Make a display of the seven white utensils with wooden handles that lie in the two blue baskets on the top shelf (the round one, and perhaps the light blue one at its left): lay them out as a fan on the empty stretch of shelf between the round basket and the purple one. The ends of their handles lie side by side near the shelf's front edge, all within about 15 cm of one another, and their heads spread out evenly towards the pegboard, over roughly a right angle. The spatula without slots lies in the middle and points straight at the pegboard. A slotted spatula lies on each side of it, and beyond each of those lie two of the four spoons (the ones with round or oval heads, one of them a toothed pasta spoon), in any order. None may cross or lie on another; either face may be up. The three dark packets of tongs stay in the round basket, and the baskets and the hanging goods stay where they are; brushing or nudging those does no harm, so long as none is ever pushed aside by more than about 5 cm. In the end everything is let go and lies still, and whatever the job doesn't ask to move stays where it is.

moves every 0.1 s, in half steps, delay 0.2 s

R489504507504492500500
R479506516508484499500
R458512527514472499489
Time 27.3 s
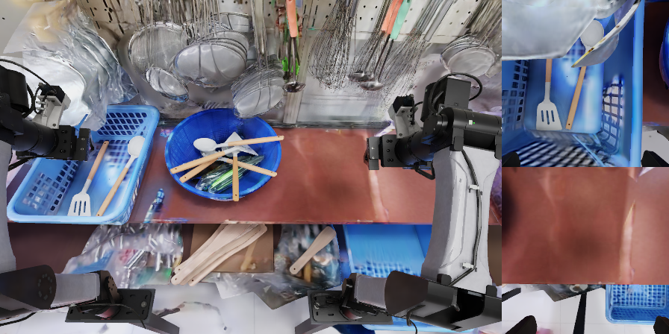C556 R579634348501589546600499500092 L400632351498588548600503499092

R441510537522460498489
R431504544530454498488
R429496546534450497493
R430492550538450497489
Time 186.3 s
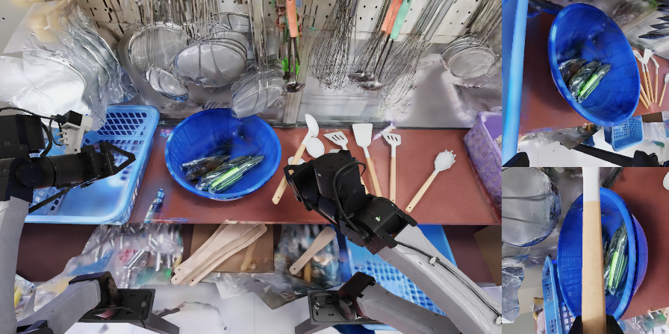C556 R526644346463553576547581467017 L428634344550564558582444491079

R602568522486486457490 L414514503488504553500
R602576524483486459490 L438518499487502537500
R602578524483484459490 L461518495486500521500
R604580522483484461490 L479520494485498509500
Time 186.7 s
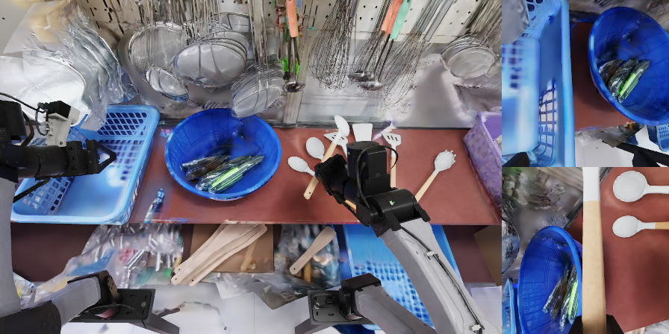C556 R547651353478564574561568459017 L416633346533574559594468487079

R604578522483484463490 L484516495484496505500
R606576521483486465490 L486514497486494503500
R608570525485486465490 L486512499486494501500
R613562529489486465490 L488512499486494499500
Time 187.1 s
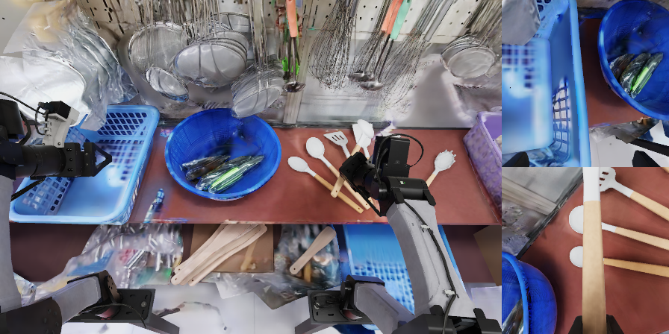C556 R565660358490572569570554453017 L414634346530576558595474485079

R615550535493488464490 L488512499486494499500
R620540538497488464490 L488512499486492499500
R624532542499488464490 L488512499486492499500
R630528544499490462490 L488512499486492499500
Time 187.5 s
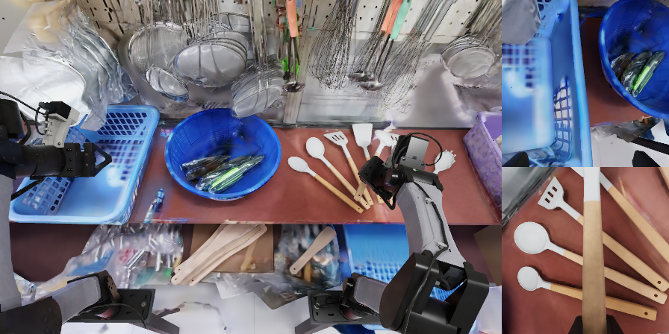C556 R587674361502581559577536447017 L414634346530576557596475484079

R632528541499490462490 L488510499486492499500
R619528536497492464490 L488510499486492499500
R611528531497492466490 L488510499486492499500
R603528528495494468490 L488512499486492499500
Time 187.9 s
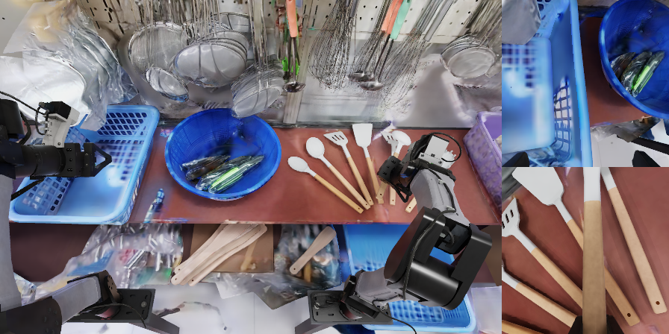C556 R606681366512582556582524448017 L414634346530576557596475484079

R600532526495494468490 L488512499486492499500
R596540522493496468490 L490512499488492499500
R594546518493496468490 L492510497490494499500
R571544514496496476490 L492508497492494499500
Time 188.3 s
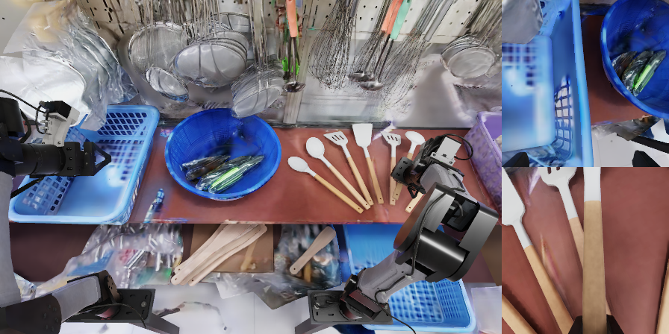C556 R621688370521582553585512448017 L413634346529577556596475485079

R553538512499498482490 L492508497492494499500
R533532511501498486490 L494508498492494499500
R523532510501498490490 L494508498492494499500
R516540505501500492490 L494508498492494499500
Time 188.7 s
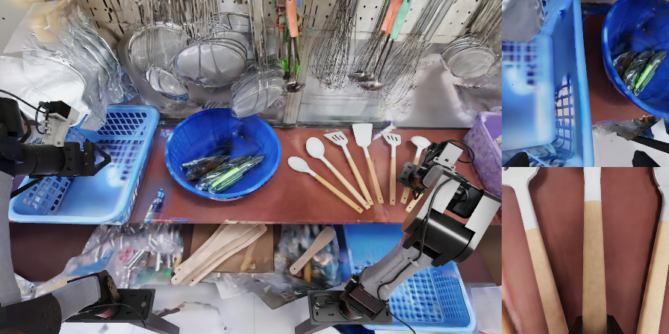C556 R630695371526582551586504449017 L413634346529578556596475486079

R510548497 L494508498492494499500
R505542492 L494508498492494499500
R501536486 L494508498492494499500
R501528486 L496506498492494499500
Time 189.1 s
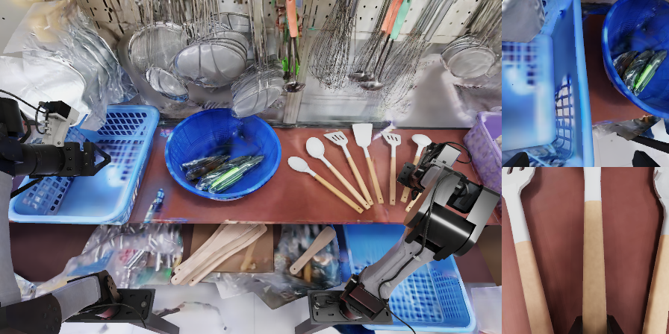C556 R633699374529580553587502450017 L413635346529578556596475486079

R499524486 L496504498494496498500
R499524484
R499520486
R497520486
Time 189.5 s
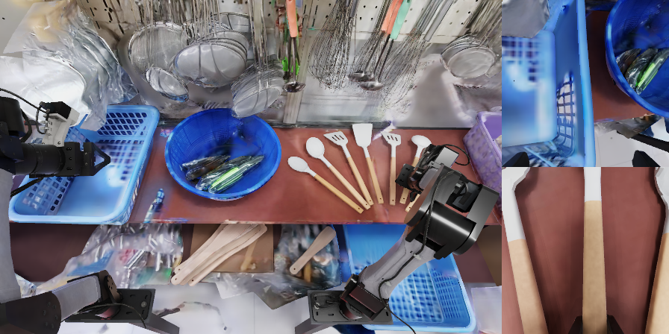C556 R633700374530579553586501450017 L412635346528579554596475487079

R497520486
R497520486
R497520486
R497520486
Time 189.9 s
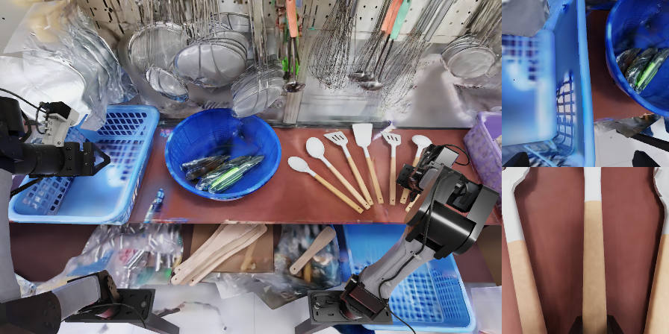C556 R633700374530579554586501450017 L412635345528579554596475488079

R495522486
R497520486
R497512490
R500506496
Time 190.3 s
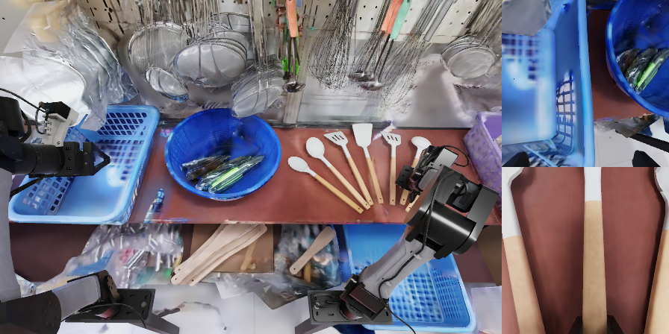C556 R633702374530580553586501450017 L412635345528580554596474488079

R500504496
R500504496
R500504496
R500504496
R500504496
R500504496
R498504498
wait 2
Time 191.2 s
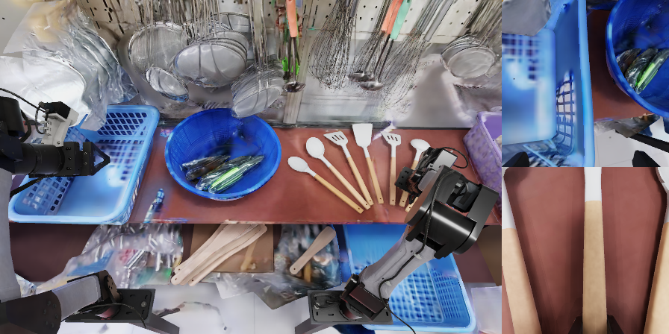C556 R633703373530580552586500449017 L412635345528580554596474489079

hold
R500504500
R500508500
R500510500
R500512500
R502508500
R502504500
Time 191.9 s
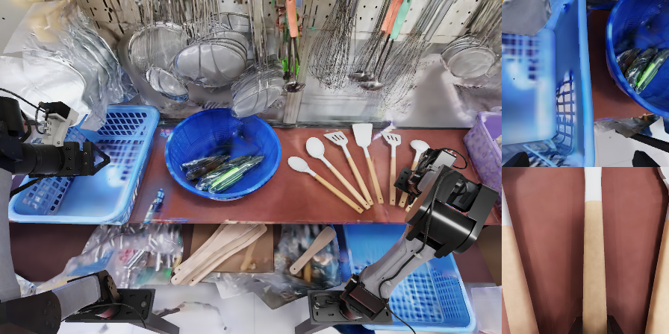C556 R633704373530580551586500449017 L412635345528580554596474489079

R500504498500500500516
R500502498500500500516
R500502498500500500514
R498506496
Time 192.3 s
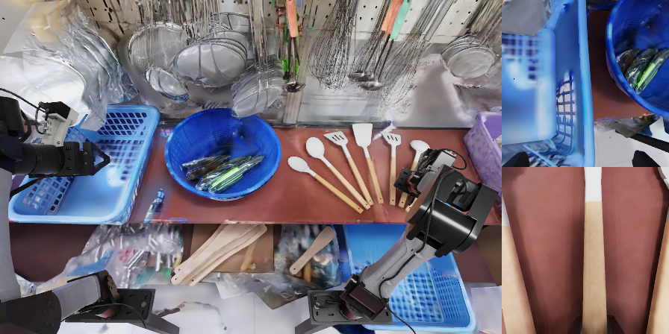C556 R633704373531580552586500449025 L412635345528580554596474489079

R496508494
R493508493496500504500
R493496491494500504500
R493484491494500504500
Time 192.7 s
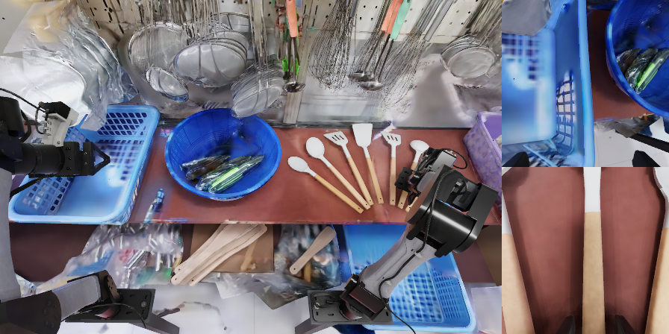C556 R634703374532579553586500449032 L412635345528580554596474489079

R493458491494494504500
R493434491492490505500
R487402491494482502500
R481380490496476502500
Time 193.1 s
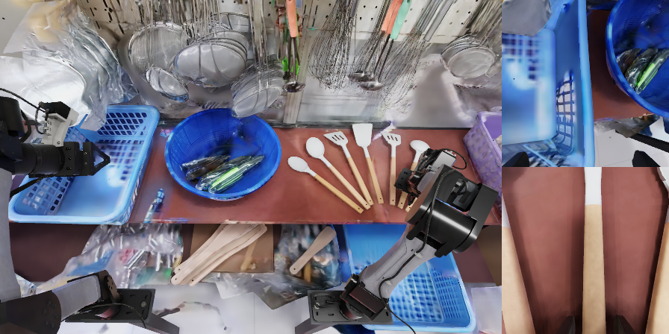C556 R633704372530580551587499450032 L412635345528580554596474489079

R454380474496470504500
R430390458493466507500
R413404445491464511500
R409408441491464511500
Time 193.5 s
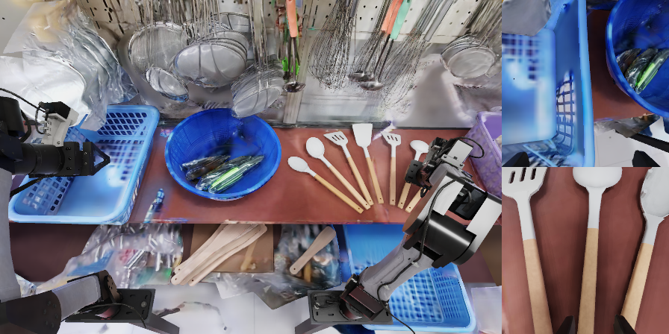C556 R633689371528580553591496458032 L412635345528580554596474489079

R409410443491464511500
R411410443491466511500
R411408443491466511500
R409410443491466511500
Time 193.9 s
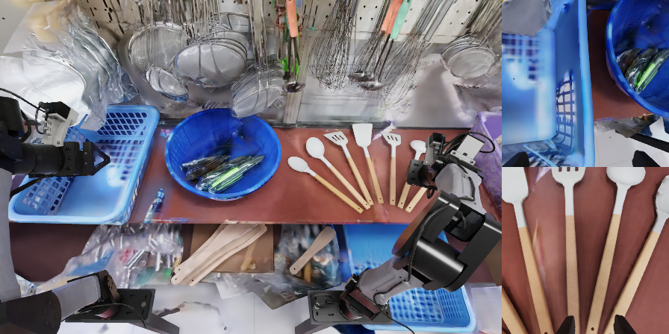C556 R624679365520582553595496470032 L412635345528580554596474489079

R407414441491466511500
R405416440491466513500
R407422439491468513500
R411426441491470513500
